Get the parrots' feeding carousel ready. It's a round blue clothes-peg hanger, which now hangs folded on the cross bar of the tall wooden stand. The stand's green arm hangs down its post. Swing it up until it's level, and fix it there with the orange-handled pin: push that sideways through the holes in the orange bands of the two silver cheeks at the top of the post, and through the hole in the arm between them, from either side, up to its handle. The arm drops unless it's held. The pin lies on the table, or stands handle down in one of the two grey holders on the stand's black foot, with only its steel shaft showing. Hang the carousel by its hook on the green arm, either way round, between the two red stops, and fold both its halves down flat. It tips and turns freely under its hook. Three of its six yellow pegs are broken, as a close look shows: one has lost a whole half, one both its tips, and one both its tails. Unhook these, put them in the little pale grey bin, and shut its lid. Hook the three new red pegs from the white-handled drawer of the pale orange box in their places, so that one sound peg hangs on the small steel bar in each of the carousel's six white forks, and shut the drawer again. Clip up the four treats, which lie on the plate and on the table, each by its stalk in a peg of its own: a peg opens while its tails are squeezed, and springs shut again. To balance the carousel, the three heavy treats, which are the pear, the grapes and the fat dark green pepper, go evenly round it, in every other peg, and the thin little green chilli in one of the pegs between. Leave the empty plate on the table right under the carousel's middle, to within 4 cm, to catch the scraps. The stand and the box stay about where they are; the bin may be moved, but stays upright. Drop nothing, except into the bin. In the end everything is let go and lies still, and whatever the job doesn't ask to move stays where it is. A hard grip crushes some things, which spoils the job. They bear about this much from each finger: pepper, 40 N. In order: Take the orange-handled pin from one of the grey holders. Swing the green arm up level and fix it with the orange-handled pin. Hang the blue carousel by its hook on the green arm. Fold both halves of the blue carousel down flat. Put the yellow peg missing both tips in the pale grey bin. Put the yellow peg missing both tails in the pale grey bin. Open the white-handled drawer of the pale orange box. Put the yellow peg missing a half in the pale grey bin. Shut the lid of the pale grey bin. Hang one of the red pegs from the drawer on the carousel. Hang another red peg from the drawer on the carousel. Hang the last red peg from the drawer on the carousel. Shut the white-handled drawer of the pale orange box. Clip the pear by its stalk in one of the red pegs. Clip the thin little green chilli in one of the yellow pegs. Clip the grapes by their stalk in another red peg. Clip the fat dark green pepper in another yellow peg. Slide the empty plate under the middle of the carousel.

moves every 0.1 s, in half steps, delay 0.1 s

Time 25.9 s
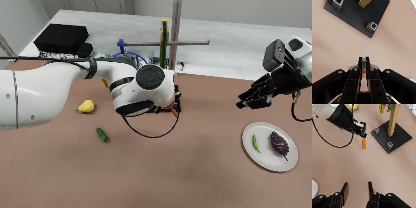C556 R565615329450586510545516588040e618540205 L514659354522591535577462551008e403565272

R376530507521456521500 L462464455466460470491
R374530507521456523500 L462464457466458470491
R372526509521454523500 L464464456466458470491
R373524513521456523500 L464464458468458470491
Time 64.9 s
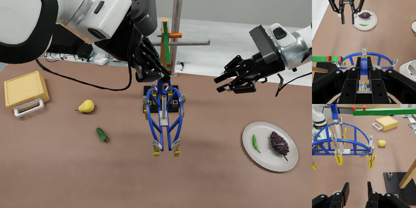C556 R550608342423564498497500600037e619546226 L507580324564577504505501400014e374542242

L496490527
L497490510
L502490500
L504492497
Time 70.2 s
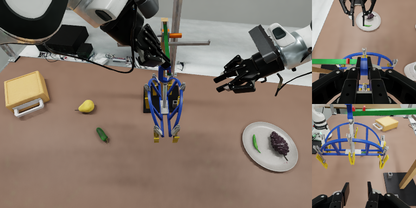C556 R550608342423564497497500600037e619546226 L507579335564577504505501400014e380544248

L499500524
L499500522
L504500518
L508500513
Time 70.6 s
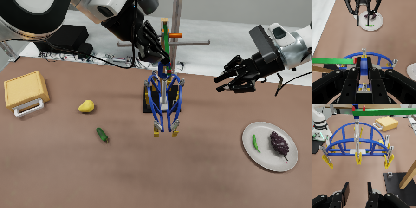C556 R550608342423564497497500600037e619546226 L507579339564577504505501400014e381545250

L513500506
L514500502
L512498498
L507498495
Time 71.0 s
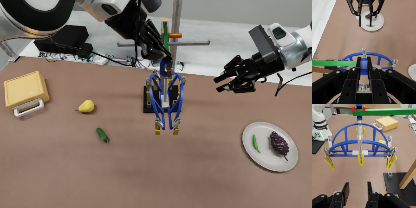C556 R550608342423564497497500600037e619546226 L508579341564577504505501400014e383546252

L505498493
L501498492
L501498492
L501498492
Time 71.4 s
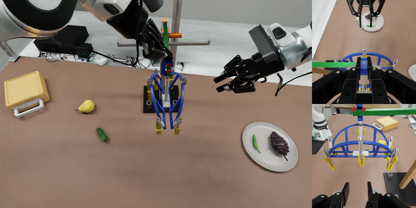C556 R550608342423564497497500600037e619546226 L509579341564577504505501400014e384546253

L501498494
L501498496
hold
hold
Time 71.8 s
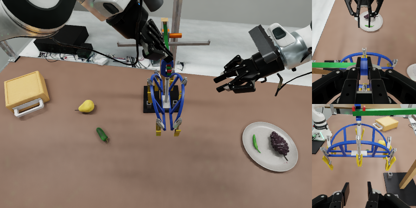C556 R550608342423564497497500600037e619546226 L509579341564577503504500400014e384546253

hold
hold
hold
hold
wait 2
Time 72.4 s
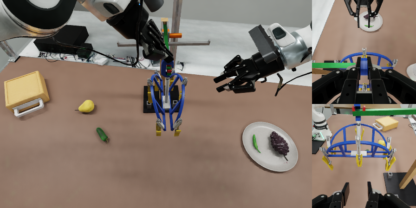C556 R550608342423564497497500600037e619546226 L509579340564577503504500400014e384546253

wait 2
L500504502
L502506502500502502490
L502506502
L502506502
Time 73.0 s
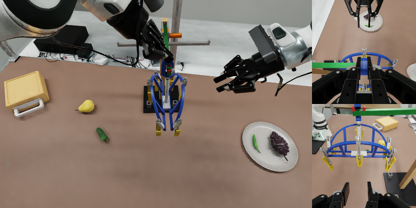C556 R550608342423564497497500600037e619546226 L509579340564577503504500400014e384546253

L500504502
hold
hold
L498502500
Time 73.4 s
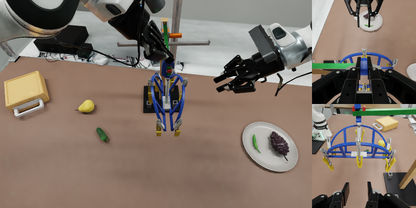C556 R550608342423564497497500600037e619546226 L510580341564577502504500400014e384546253

hold
L498504500
L498504500
L498504500
L498504500
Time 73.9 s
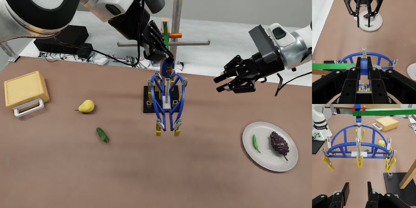C556 R550608342423564497497500600037e619546226 L510580341564577502503500400014e384546253

L498504500
L498504500
L498504500
L498506500
L498506500
L498508500
L498510500
L498512500
L498514500
L498516500
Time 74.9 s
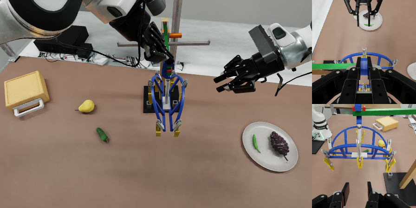C556 R550608342423564497497500600037e619546226 L510581341563578502503500400014e385547254

L498518500
L498518500
L500516500
L500512502
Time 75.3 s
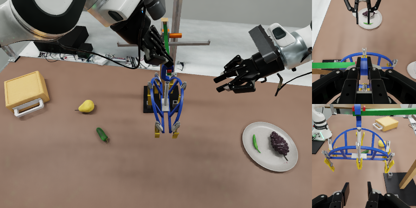C556 R550608342423564497497500600037e619546226 L510584341562578501502500400014e385547254

L500506500
hold
hold
hold
hold
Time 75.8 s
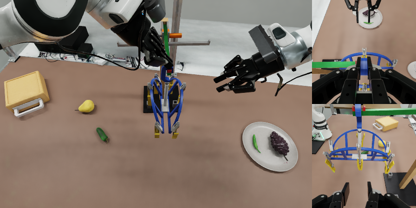C556 R550608342423564497497500600037e619546226 L510585341562578501502500400014e385547254

hold
L501498494
L499498494
L497498494
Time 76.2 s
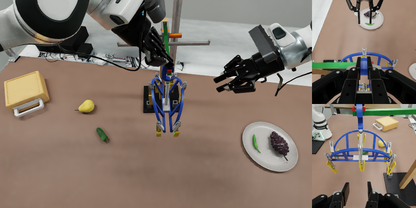C556 R550608342423564497497500600037e619546226 L510585342563577503503501400014e385547253

L497498494
L497498494
hold
hold
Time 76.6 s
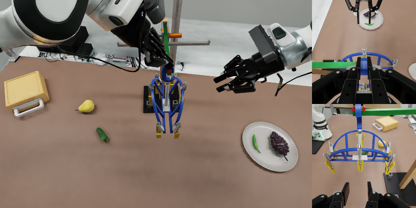C556 R550608342423564497497500600037e619546226 L510585341563577502503501400014e384546253

hold
hold
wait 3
R471494498 L500500502500500500523
R445488497 L500498502500500500523
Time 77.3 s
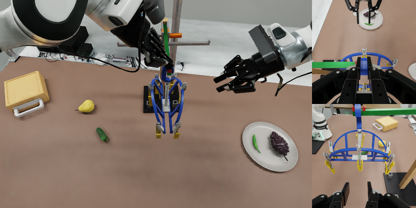C556 R550608342423564497497500600037e619546226 L510585341563577502503501400014e384546253

R421482497 L500498502500500500523
R406478503 L500502502500500500513
R400476508 L500494502
R401476512498506500500 L500484502
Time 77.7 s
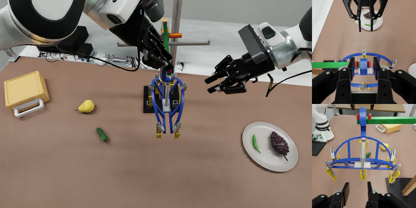C556 R540607339423564496494500600037e617546226 L510584340564577503503501400037e384546252

R403478515498506500500 L464486501
R406480519498508498500 L427490498500500498500
R410490520498508498500 L421528497499502492500
R416500522498506498500 L428566490496502486500
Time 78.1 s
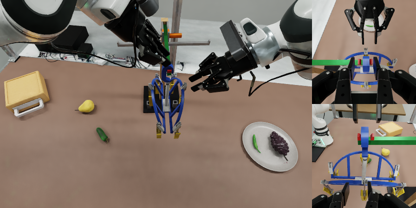C556 R526603338423564496495499600037e614547227 L506581342565575503503502400037e382545251

R432516521498506498500 L450596489498500482500
R446530521498506498500 L472612490500500482500
R467526523498506498500 L488610489500498484500
R481516521498506498500 L497600490500498486500
